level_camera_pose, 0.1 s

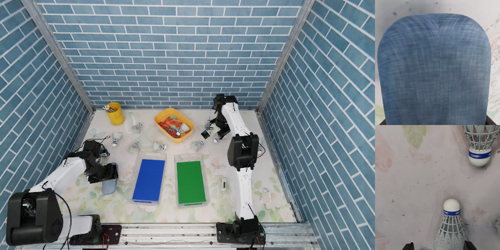R 179 774 576, 0 100 -1, -54 1 84, 44. L -367 824 351, 13 98 14, 98 -15 14, 67. Camera 881, 1 77 64, 100 -1 0
R545694394500600499446501584044 L408706338513598514598485514067

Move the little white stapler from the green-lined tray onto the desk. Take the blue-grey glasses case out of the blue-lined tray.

R545694394499600500446500584044 L408706338513598514598485514061
